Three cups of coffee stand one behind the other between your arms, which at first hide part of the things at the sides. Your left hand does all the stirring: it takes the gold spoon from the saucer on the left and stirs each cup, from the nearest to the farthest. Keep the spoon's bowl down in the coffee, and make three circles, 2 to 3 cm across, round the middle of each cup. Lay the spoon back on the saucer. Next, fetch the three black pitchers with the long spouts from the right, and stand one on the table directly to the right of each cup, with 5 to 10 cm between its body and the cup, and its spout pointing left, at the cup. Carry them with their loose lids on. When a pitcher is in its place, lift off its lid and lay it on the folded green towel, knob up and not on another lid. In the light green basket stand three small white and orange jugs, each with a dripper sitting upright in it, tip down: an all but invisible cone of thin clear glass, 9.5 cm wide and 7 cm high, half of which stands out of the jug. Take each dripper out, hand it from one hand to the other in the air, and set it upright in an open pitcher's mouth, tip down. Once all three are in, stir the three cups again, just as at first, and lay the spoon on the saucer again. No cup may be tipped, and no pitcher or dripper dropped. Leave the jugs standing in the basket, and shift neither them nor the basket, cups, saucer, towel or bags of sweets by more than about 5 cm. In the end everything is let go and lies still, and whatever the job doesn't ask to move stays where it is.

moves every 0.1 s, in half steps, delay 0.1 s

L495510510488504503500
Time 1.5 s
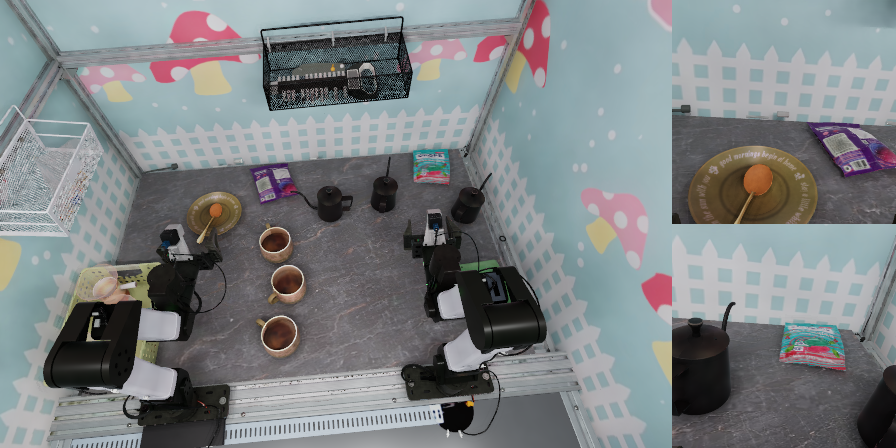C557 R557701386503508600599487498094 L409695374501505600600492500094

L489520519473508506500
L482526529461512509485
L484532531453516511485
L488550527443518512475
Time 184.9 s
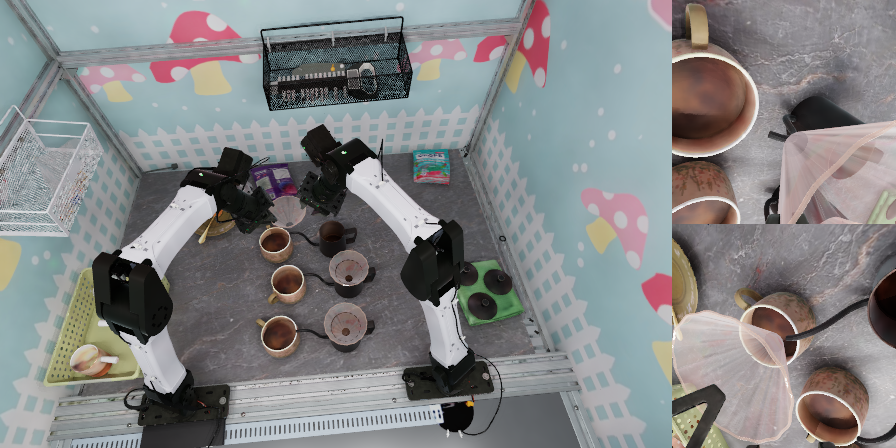C557 R478682380458589517583545468028 L458691381542587524575451544006

hold
hold
R492516501
R484530505
R483526507
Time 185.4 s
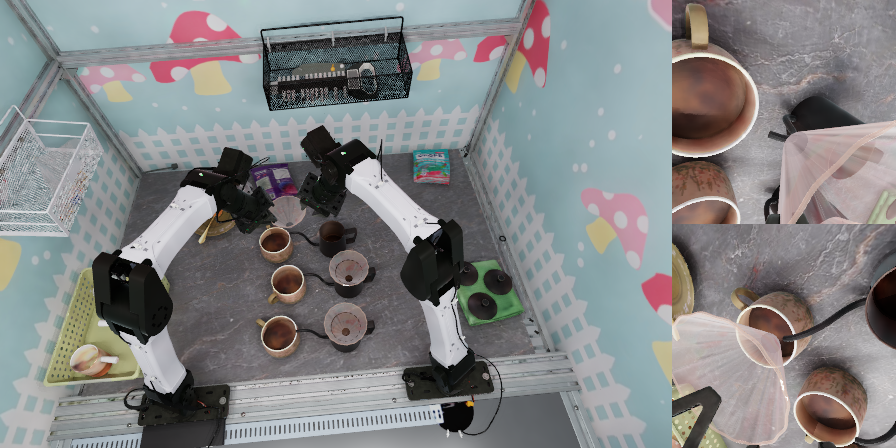C557 R478684380459590516584544467028 L458691381542587524575451544006

R477522510
R479516512504500504500
R479516512504500504500
R481516513
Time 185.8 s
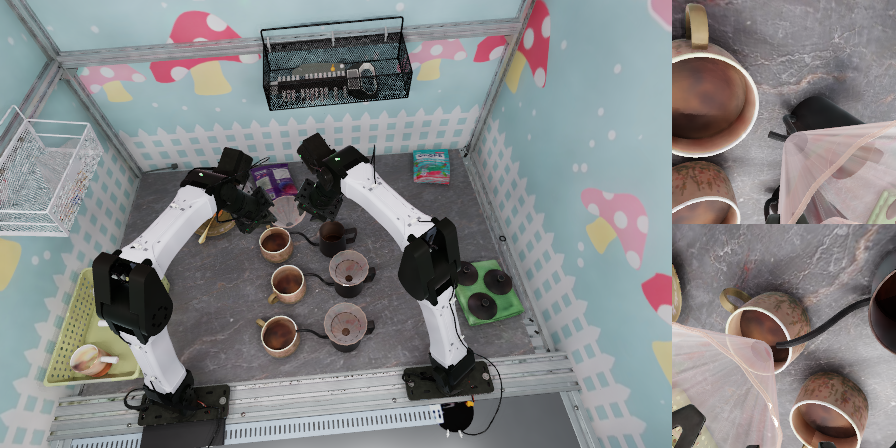C557 R476689380460590515584543467028 L458691381542587524575451544006

R481514511
R483510511504500504500
R483510509504500504500
R483510509
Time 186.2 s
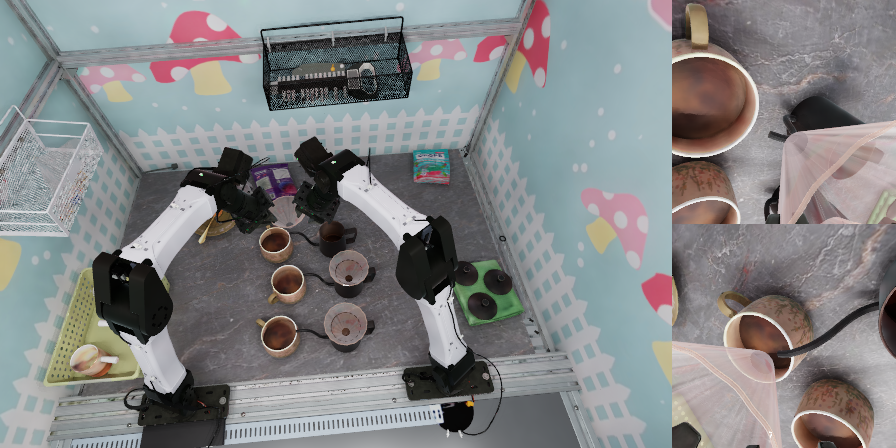C557 R474692381460590515584543467028 L458691381542587524575451544006

R485508509
R487502507504498504489
R491500507504498504489
R494496506504500502494
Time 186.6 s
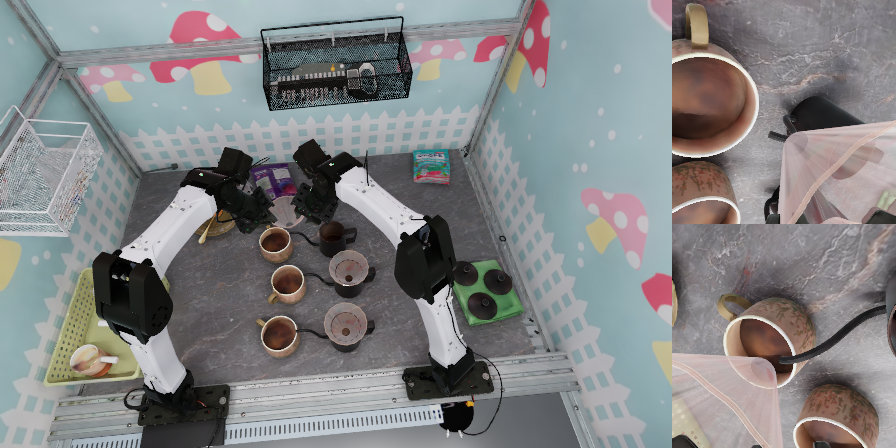C557 R473694381459590515584543467021 L458691381542587524575451544006

R496496504
R496496504
R496496504
R496496504502500502491
R496496504502500502491
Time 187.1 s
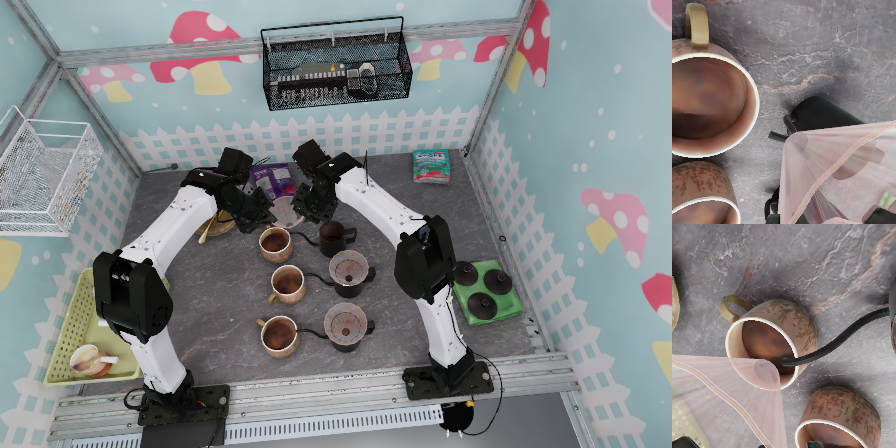C557 R473694382459590516584544467013 L458691381542587524575452544006

hold
hold
hold
hold
R502498500500500500493
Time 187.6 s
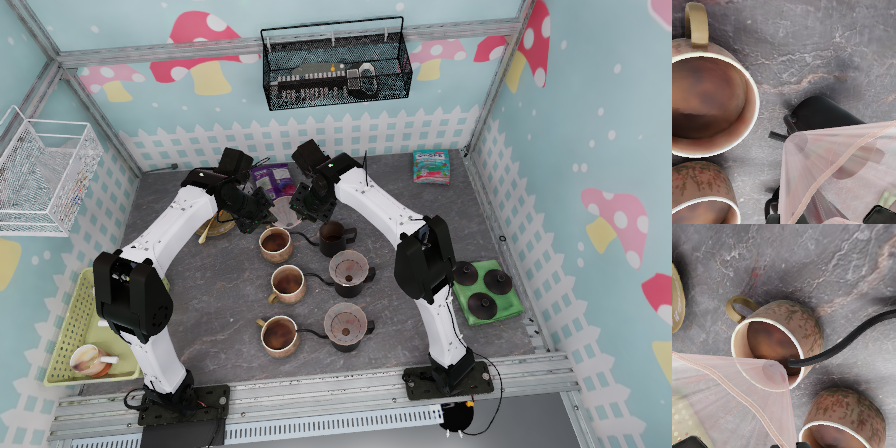C557 R472693382458589516583545468008 L458691381542587524575452544006

R502500500500500500493
R504500500500500500494
R504500500500500500495
R504500500500500500495
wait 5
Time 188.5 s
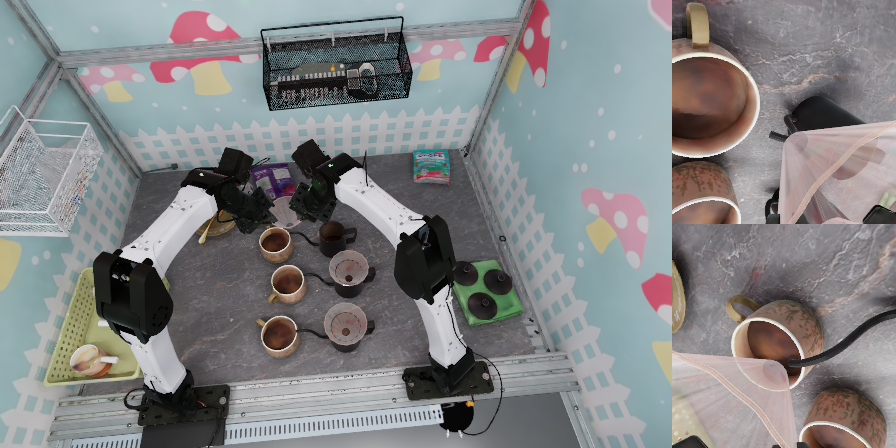C557 R472694382458589516583545468007 L458691381542588524576452544006

hold
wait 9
L502500500500500500520
L502500500500500500520
R500496500 L500500500500500500516
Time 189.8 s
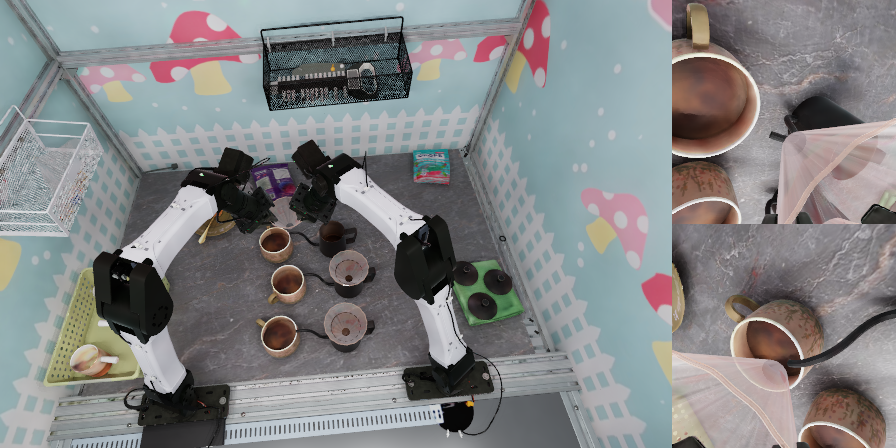C557 R473695381460590515584543467007 L458691381543587525575451544025

R492488505 L494502496
R489484507504498506495 L494504496
R489486507504498506495 L494504494
R489486507504498506495 L487488489
R490486505504498506495 L479472484
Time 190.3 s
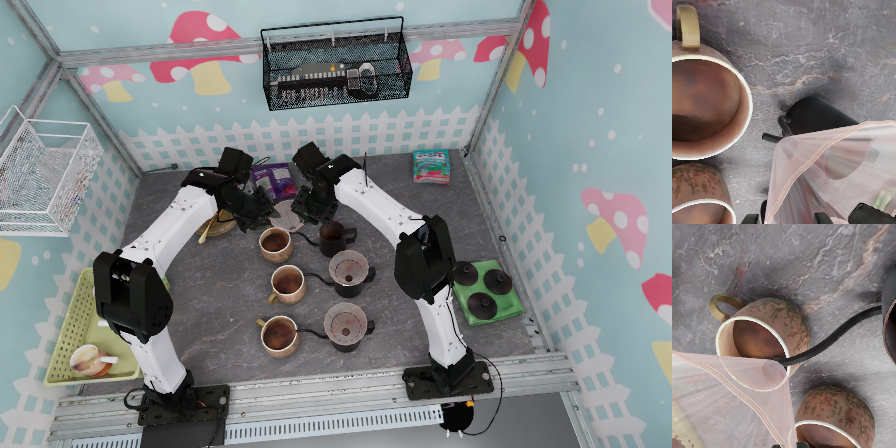C557 R473695381461591515585542467007 L458691381543587525575450544025

R489486507504500504495 L455456483502500504500
R492490505 L435440481508504507500
R494494504 L437446483508504507500
R514504501 L432476493513512513500
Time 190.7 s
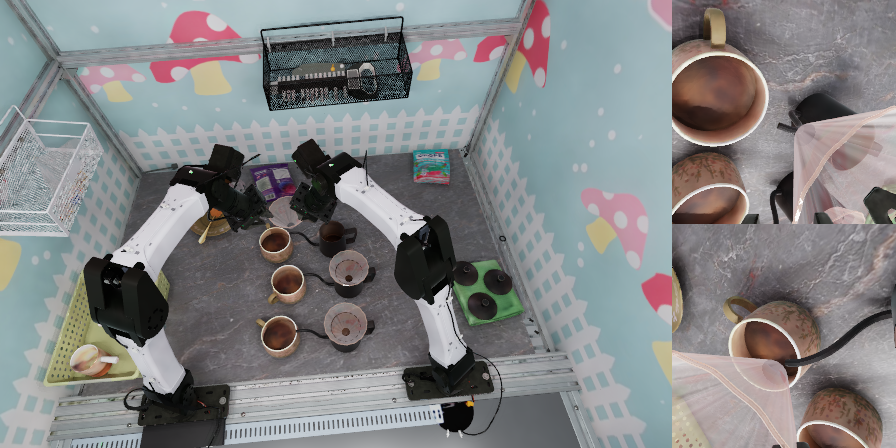C557 R472693382459589517584545468007 L451685379541587526575451544025

R530508498 L430510499516520521500
R533508494 L436526501516522523500
R559506494 L429536507518522525500
R573500493 L429534517524526528500
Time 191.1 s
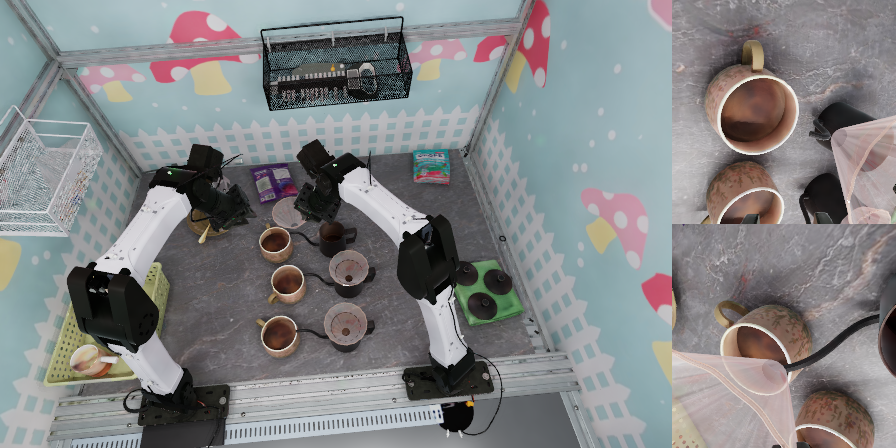C557 R477695383459590516584544467007 L442687379537589528582455536025

R573498491502498500495 L435528517526524526500
R573500493 L428528523528524528507
R569504491504496500495 L424528524532526530507
R555508488 L434522523528524526500
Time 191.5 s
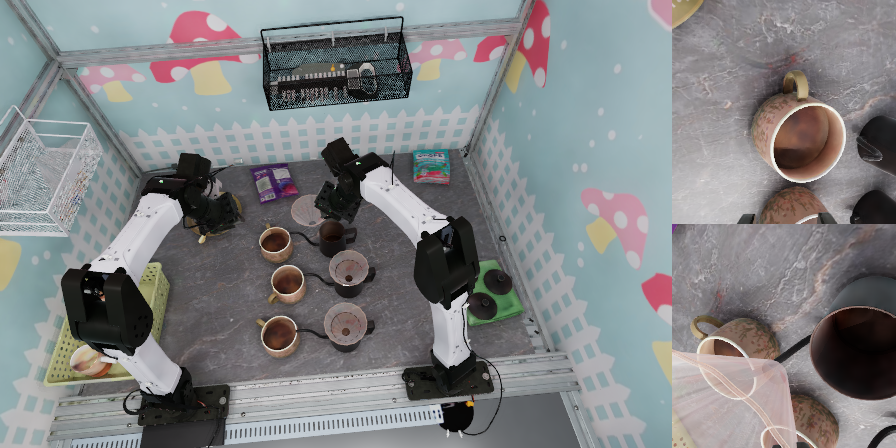C557 R490694383460590518583544466007 L432693380531589533589461523032

R549508488500494500495 L430524525530524528500
R545508491502494500495 L428526529532528530500
R537508489 L438522523528524526500
R527514486 L432524527528524528500
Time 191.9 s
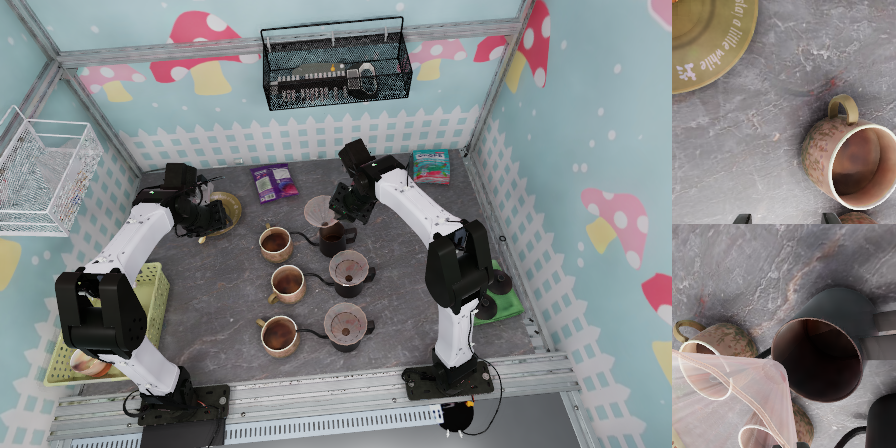C557 R497695383460590518584544467007 L422699381524589539595469510032

R517516489 L429526531532526530500
R511516489 L440520526528522528500
R507512488 L436520527528522528500
R503506488 L442514530530524528500
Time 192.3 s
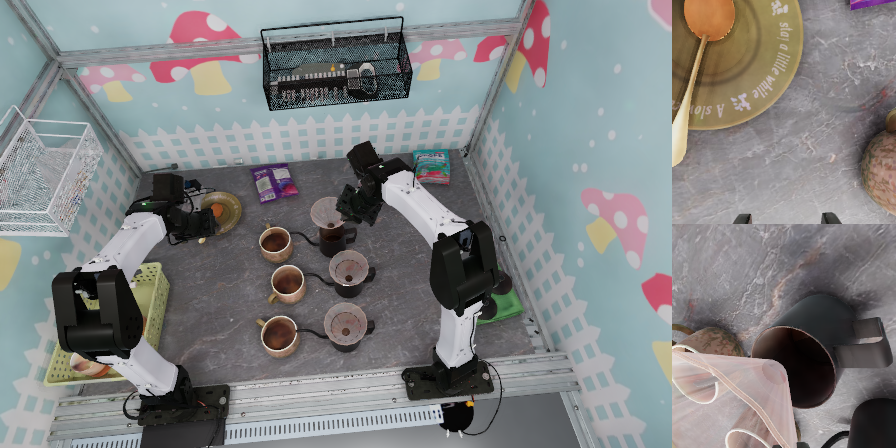C557 R499697383460590519584544468007 L413705383519587545598479499032

R503504486 L442516528528522526500
R503506486 L458508521521516520500
R503504488 L466504522519516517500
R501502492 L470506520517514517500
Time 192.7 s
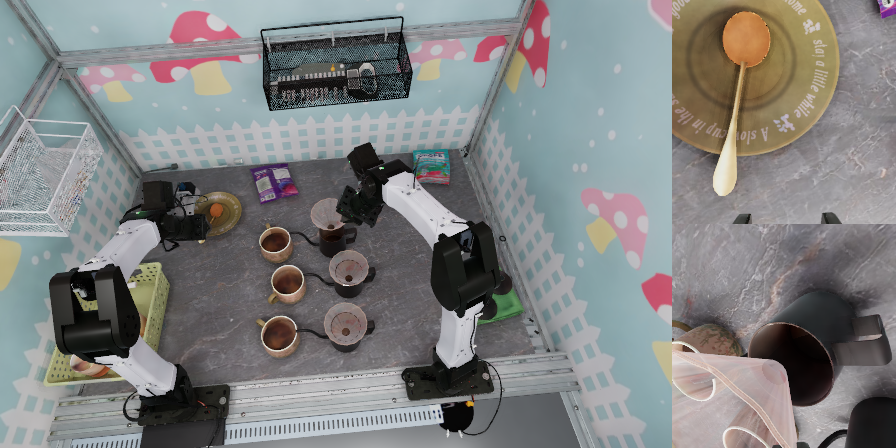C557 R500697382459590518584544469007 L406707386515584552599488490032

R500502496 L469514514515512515500
L471516510511510513500
L475514510509510511500
L479512510509510511500
